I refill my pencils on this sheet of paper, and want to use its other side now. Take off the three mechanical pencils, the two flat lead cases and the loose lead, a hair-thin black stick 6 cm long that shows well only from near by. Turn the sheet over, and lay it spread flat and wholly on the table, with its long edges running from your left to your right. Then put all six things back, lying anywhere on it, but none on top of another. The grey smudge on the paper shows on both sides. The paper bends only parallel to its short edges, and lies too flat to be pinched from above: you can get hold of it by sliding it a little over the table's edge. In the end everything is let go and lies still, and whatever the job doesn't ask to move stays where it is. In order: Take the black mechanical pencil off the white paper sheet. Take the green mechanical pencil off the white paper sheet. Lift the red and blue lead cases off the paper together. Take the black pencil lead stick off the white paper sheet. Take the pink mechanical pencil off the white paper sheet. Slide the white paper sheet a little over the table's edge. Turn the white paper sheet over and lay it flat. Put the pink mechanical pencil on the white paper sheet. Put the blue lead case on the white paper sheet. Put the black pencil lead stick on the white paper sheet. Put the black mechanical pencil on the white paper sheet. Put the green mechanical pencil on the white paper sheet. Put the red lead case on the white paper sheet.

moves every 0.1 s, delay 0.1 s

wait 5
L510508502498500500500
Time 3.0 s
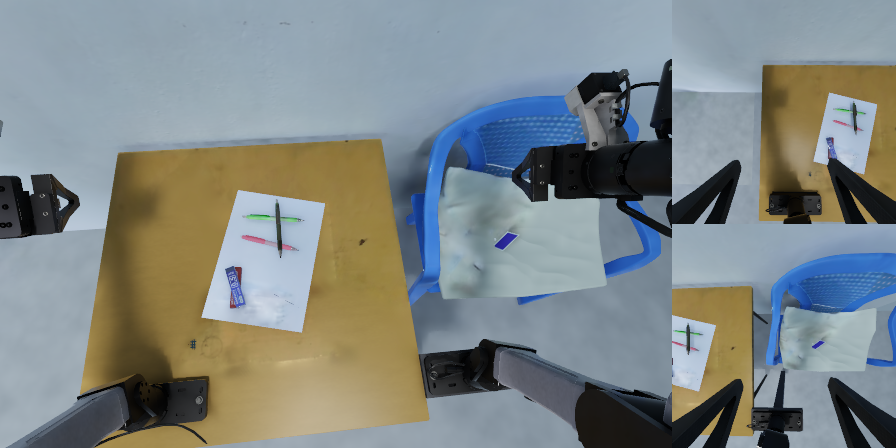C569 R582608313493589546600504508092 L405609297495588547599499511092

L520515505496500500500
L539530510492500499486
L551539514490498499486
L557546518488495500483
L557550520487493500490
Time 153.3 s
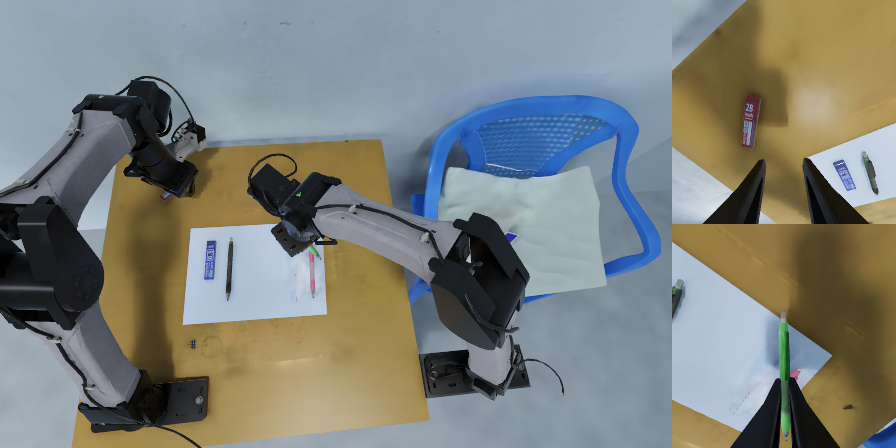C569 R485673306489598518584499555009 L420671338500600503587501450043

R476488468505557504492 L476522515494521501500
R486508475503546502492 L488517498493512501500
R497525478501533499492 L495507496495507501500
R505521486501522498492 L497497496498504501500
R507510493502514498492 L497493497
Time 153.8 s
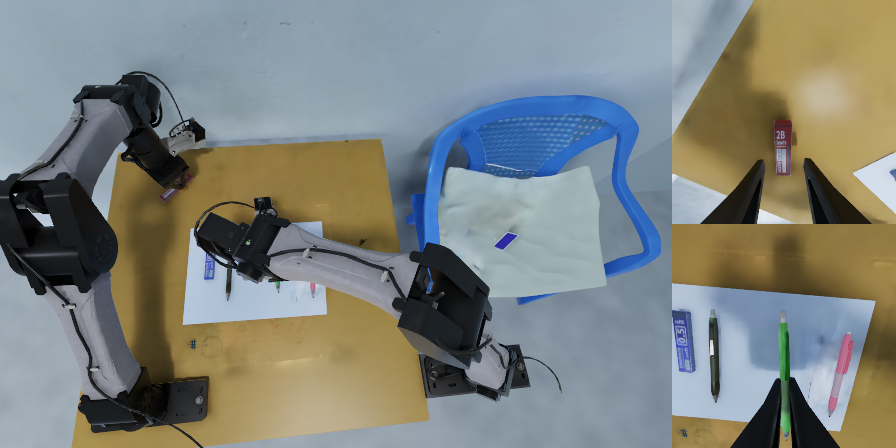C569 R476675295496597524599501512009 L415679343500600499577499436043

R506502498502509499492 L497493497
R505499497502505499492 L497493497
R505499497502504499492 L497493497
R505499497502503499492 L497494498
R504499497 L497495499
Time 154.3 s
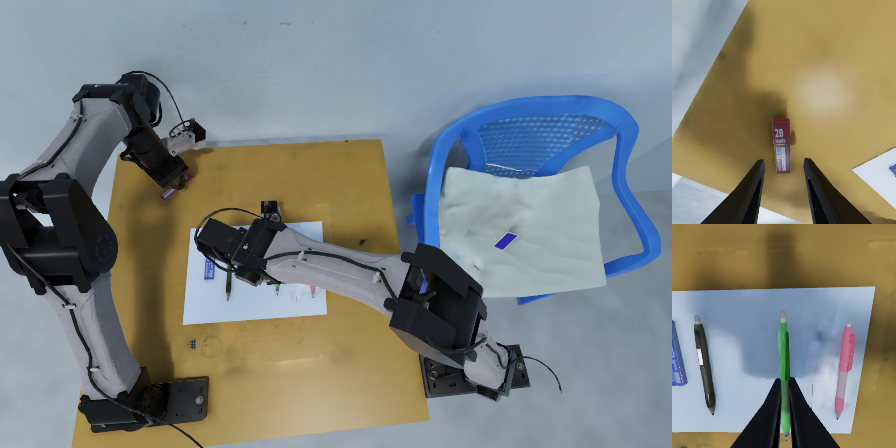C569 R477676295498597526600501505009 L415678342500600498576498435043

R502497497 L497496499
R500496499 L497497500
R501496499 L498498500
R501496500 L499498501
R500495500 L500498501
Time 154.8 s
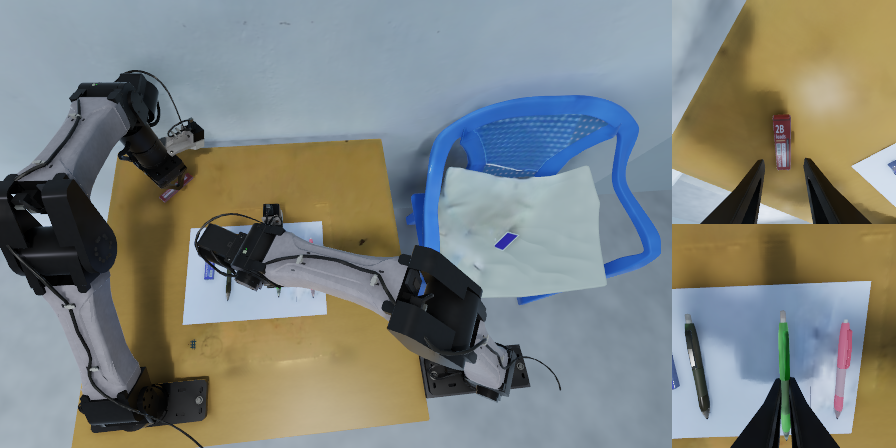C569 R477677295500596526600499504009 L414677342500600497576498435043

R499494500 L500498501
R499495500
R499495500
R499495500
R499495500
R499496500
hold
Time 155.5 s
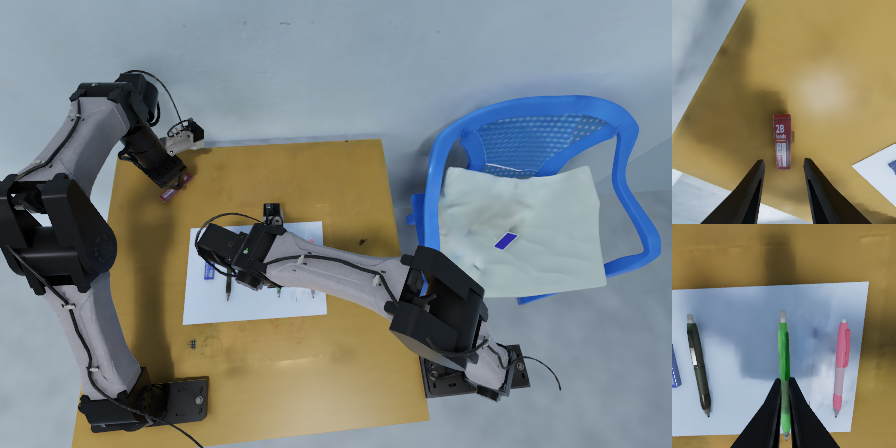C569 R477676295498596527600500504009 L414677342500600497576498435043

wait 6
R500508500 L498505498
R500515500 L495510495
R500519500 L495515495
R498521501 L496518498
R495517502 L499517502
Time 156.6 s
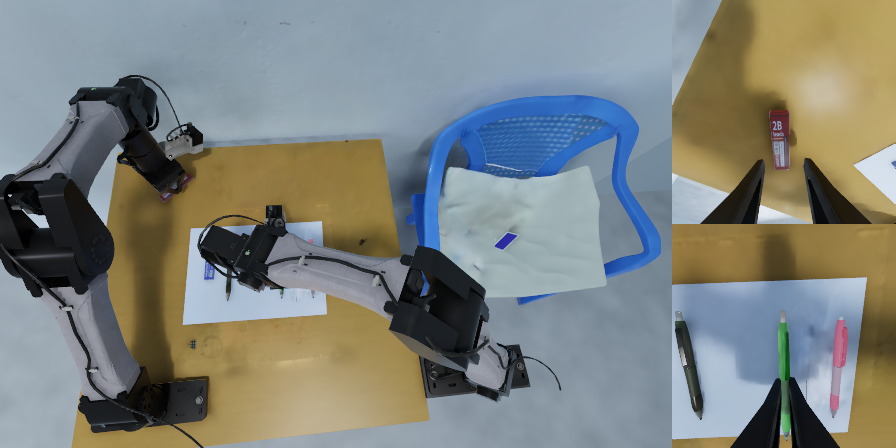C569 R479678294500597526600499504009 L413680340500600496576497435043

R494516503 L500516504
R495516502 L500514503
R497516502 L500512502
R497515502 L501512500
R497515501 L501511499
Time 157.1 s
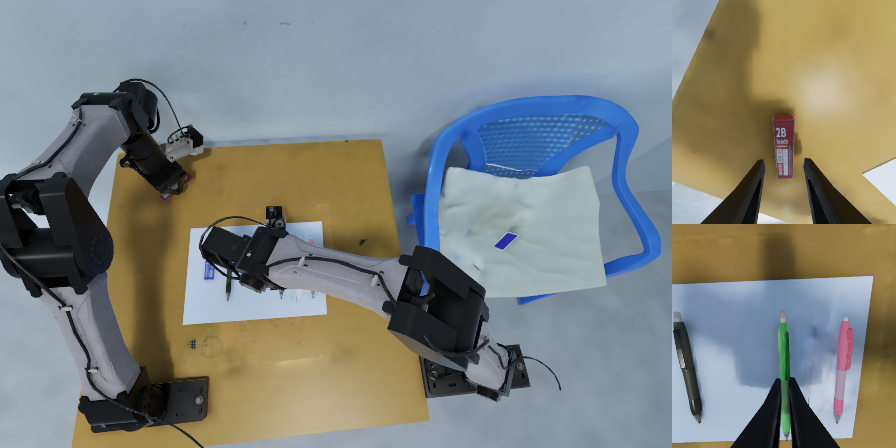C569 R478679294499596527600500504009 L413682340500600498576499435043

R497514501 L501510500
R498514501 L501509500
R499514501 L501509500
R500513501 L501508499
R500510500 L501506500
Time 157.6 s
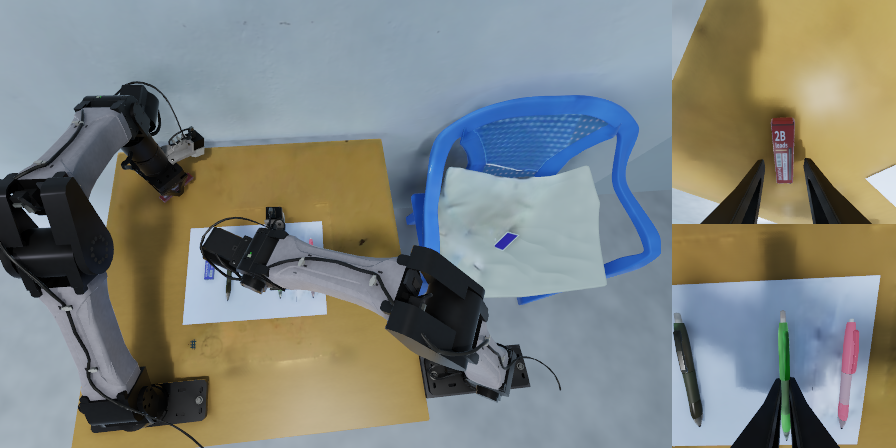C569 R477681294498596527600501504009 L413683340500600498576499435043

R500505500 L501503501
hold
hold
hold
hold
R500499500500500500518 L500501499499500500467
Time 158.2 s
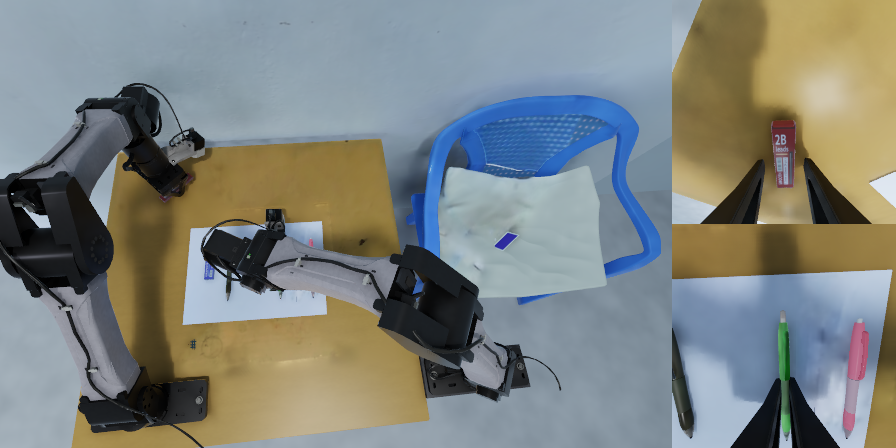C569 R477682294499596527600500504009 L413684340500600498576499435043

R500499500500500500518 L500501499499500500467
R500499500500500500514 L500501499499500500482
L500501499499500500492
L500501499499500500492
L500501499499500500492
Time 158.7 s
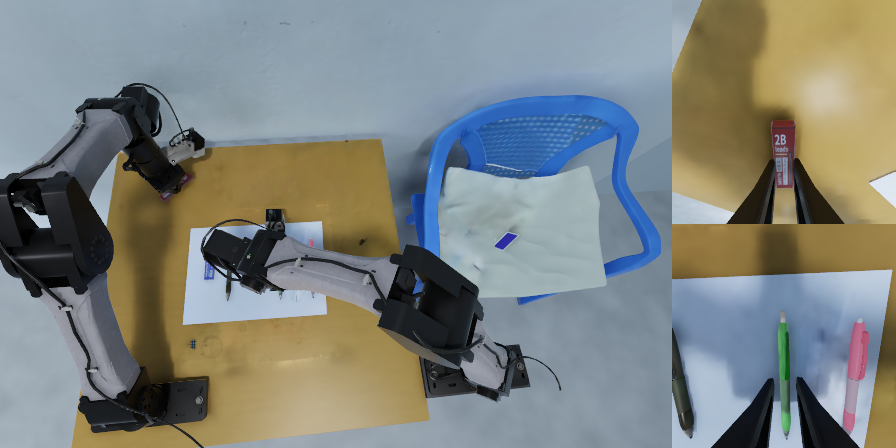C569 R477682294499596527600500504025 L413684340500600498576499435019

R500484501 L501483498
R501468501 L503465497
R513452501499500500500 L520455482500491500490
R526440501 L536452465499483500490
R544441499496499500500 L554464446498475499490
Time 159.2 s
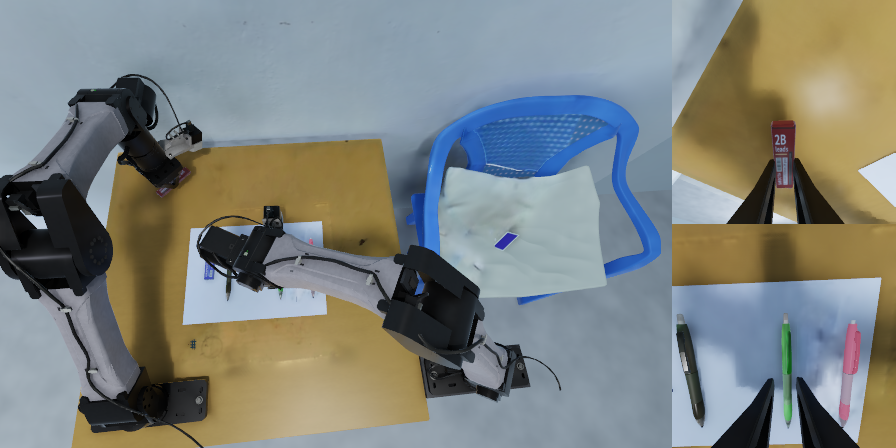C569 R478676294499596526600500505025 L416676338499600499579500439019

R556447500495500500500 L564475440499470499490
R566461499493499499500 L565489440499465499490
R566473496492498498500 L562496448502462500490
R563476493491497498500 L562497454505460500490
R560475493492497500500 L562496455506460499490
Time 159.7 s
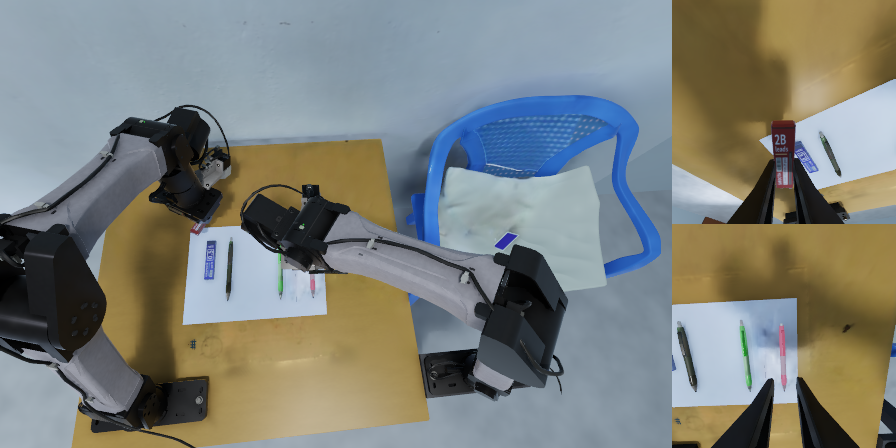C569 R500662298500597523600500503025 L442671312497600493594500466019

R559474493492497500500 L557506459506461499490
R560474492492497501500 L553518463506462498490
R553477491492496500500 L533526479505471498490
R547481489492496500500 L518527493505479497490
R529487488493495500500 L508522507506486496490
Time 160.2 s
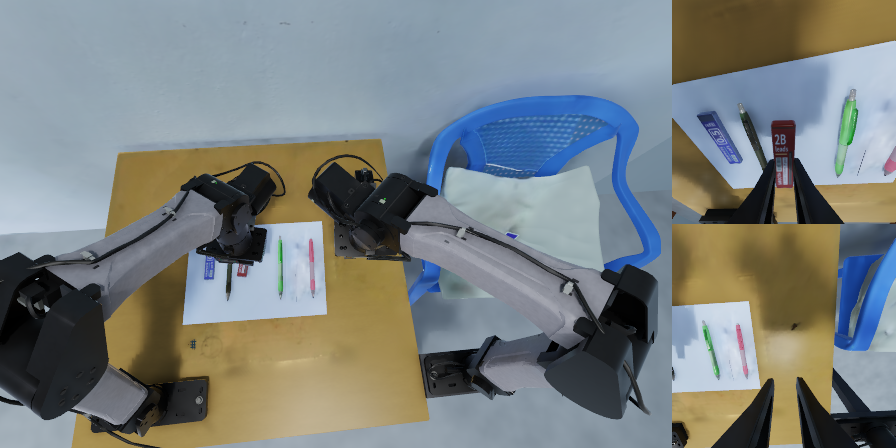C569 R521653300499598518600500502025 L461678296496600494600504496019

R517493487494496500500 L505522508504490496490
R508495487495497501500 L503517506503493497490
R506495488496498501500 L502513504501495498490
R506495489496499501500 L501510502500496499490
R506495489497499501500 L500509500499497499490
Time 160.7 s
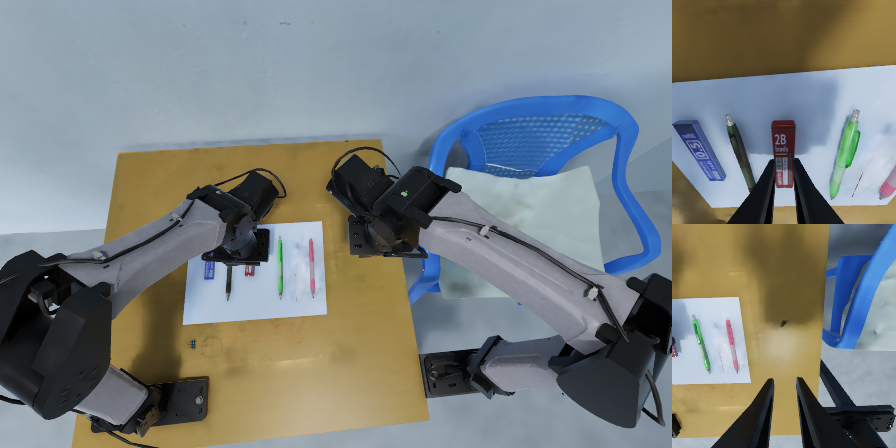C569 R524653299500599515600500506025 L462681298499600499600501501019

R505495491 L499508499499497499490
R504496494 L499508499499497499490
R502498498 L499507499499497500490
L499505499
L500502499
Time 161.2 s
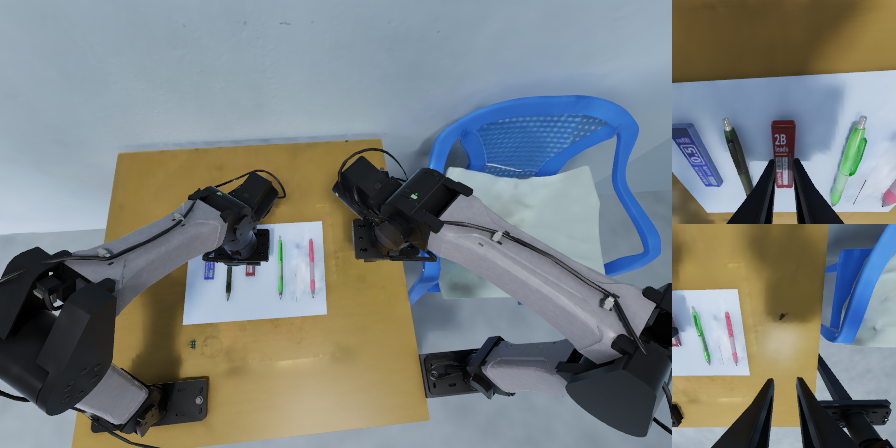C569 R525651297498599513600501506025 L461683298499600499600501504019

hold
L500500499499500500517
L500500499499500499517
L500499499499500500513
L500499500
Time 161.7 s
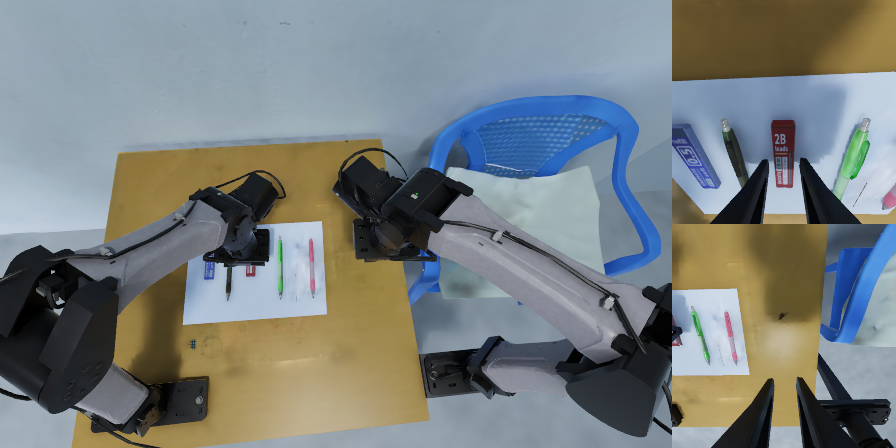C569 R525651297498599513600501506025 L461683298499600499600501505034

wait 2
L500484500
L499469499
L489452498501500500500
L479439496503500499500
L463439492505500499500
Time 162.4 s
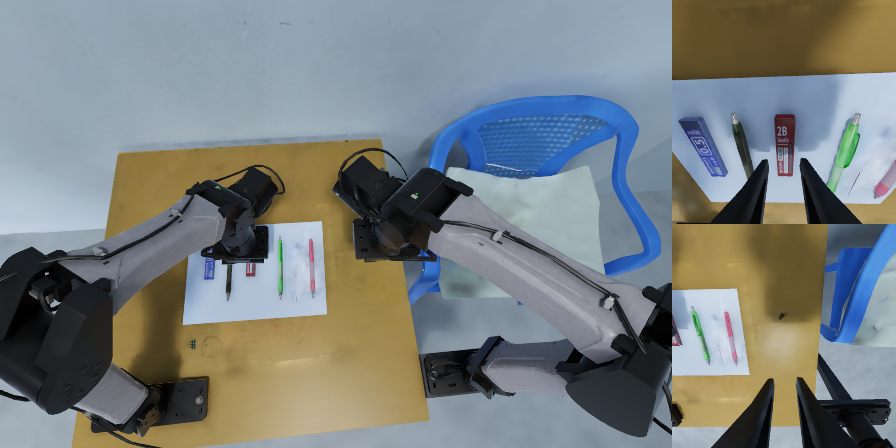C569 R525651297498599513600501506025 L459677299499600498600501507034

L455445489506502500500
L450457485506503501500
L447466481505505503500
L445472478504505503500
L445472480504506504500
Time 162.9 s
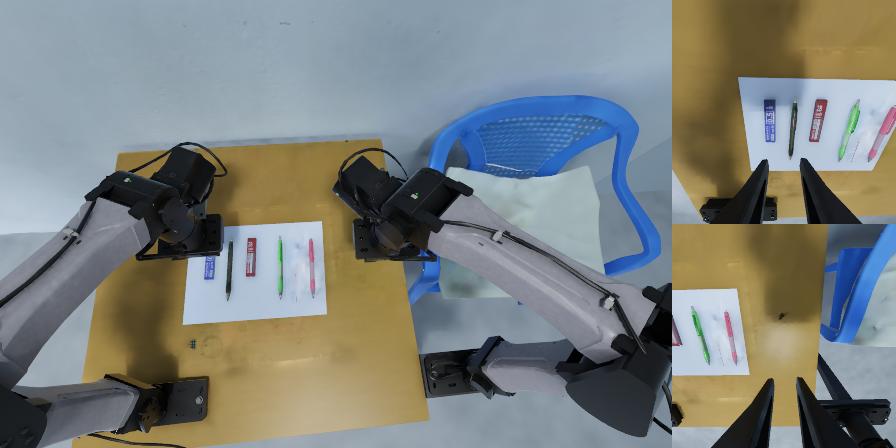C569 R525651297498599513600501506025 L441660297502600507599497511034

L451474482504506504500
L458477483504507504500
L474485486502507503500
L487491488501507503500
L496495491500507503500
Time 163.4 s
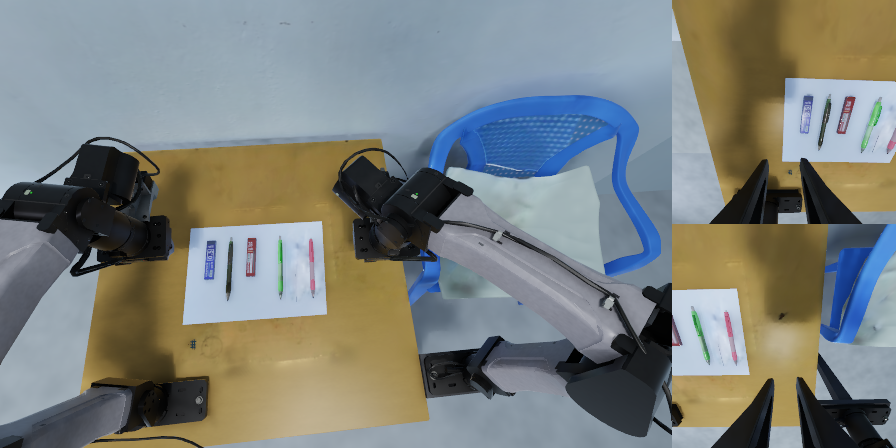C569 R525651297498599513600501506025 L426653294501599512599498511034

L498495492500505502500
L498495492501504502500
L498495493501503502500
L498496494501503502500
L498497496
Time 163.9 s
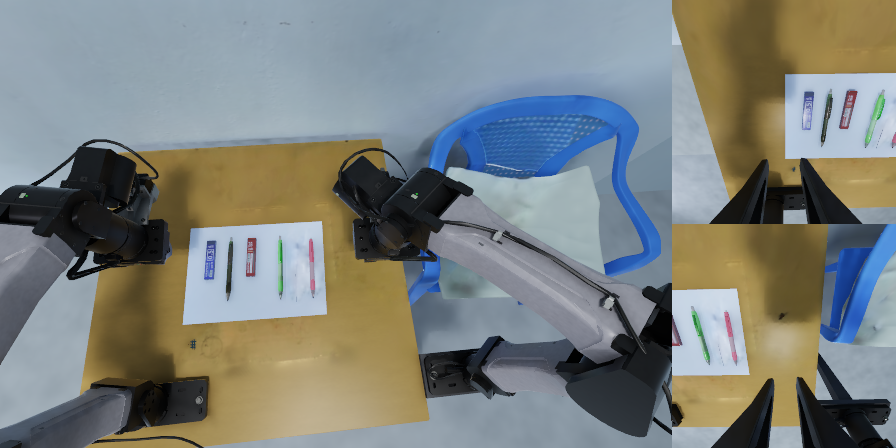C569 R525651297498599513600501506025 L426652293501599512600498507034

L498499498
hold
hold
hold
hold
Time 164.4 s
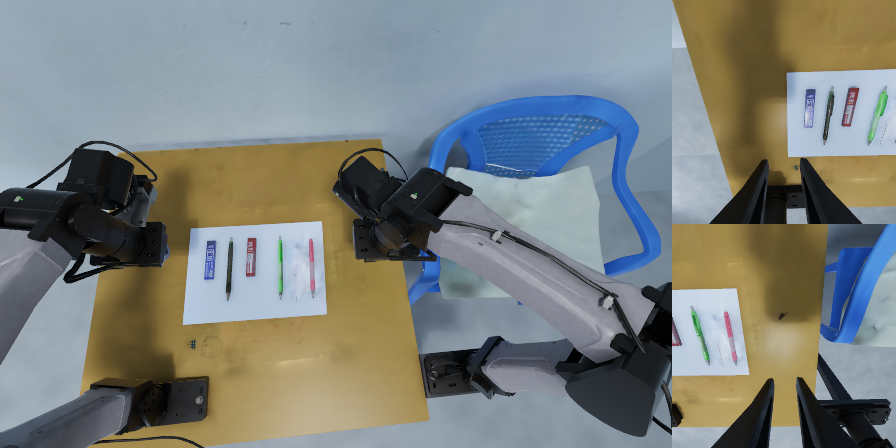C569 R525651297499599513600501506025 L426652292499599512600500506034

hold
hold
hold
hold
hold
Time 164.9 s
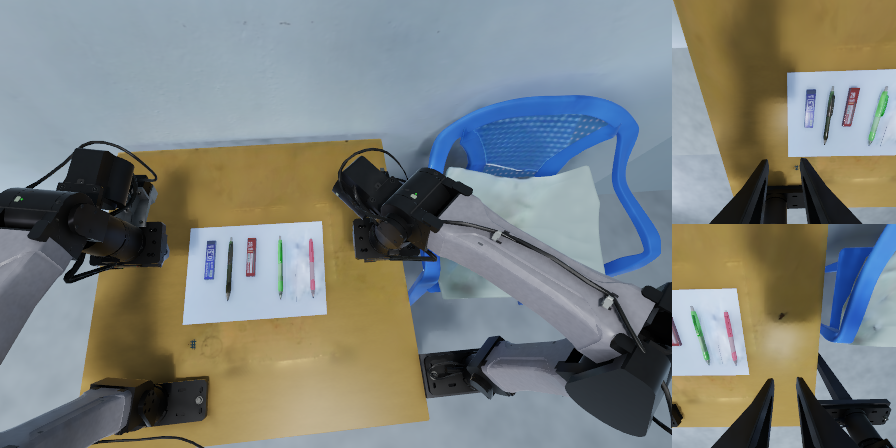C569 R525651297499599513600501506025 L426652292499599512600500506034

hold
hold
hold
hold
hold
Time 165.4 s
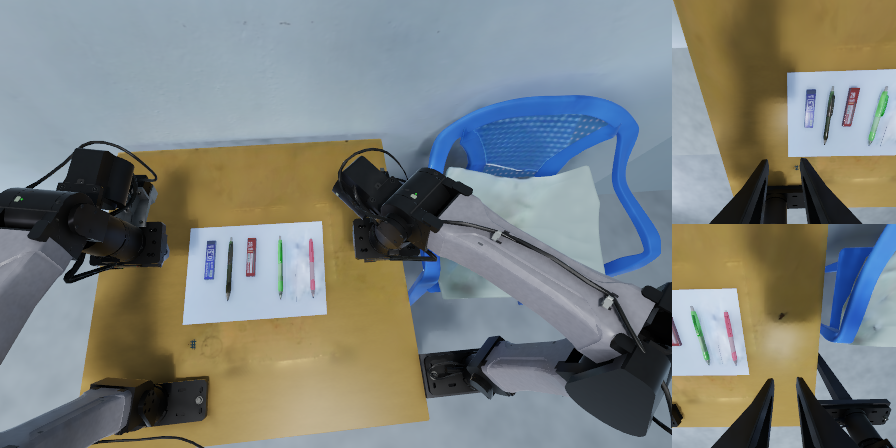C569 R525651297499599513600501506025 L426652292499599512600500506034

hold
hold
hold
hold
hold
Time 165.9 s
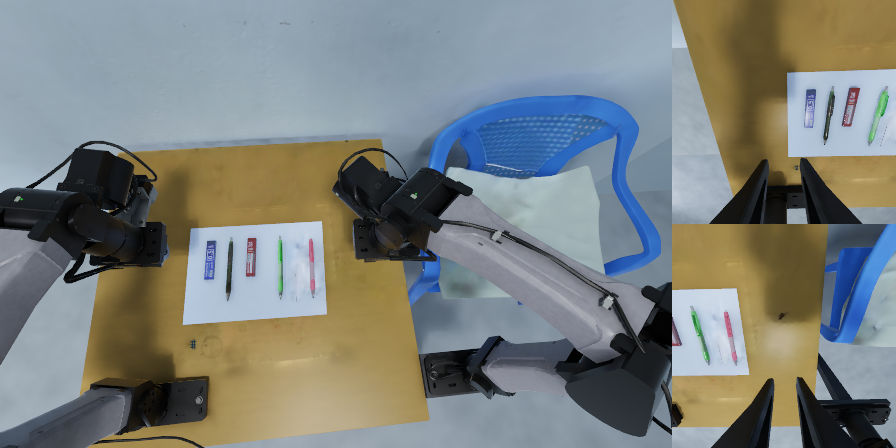C569 R525651297499599513600501506025 L426652292499599512600500506034

done
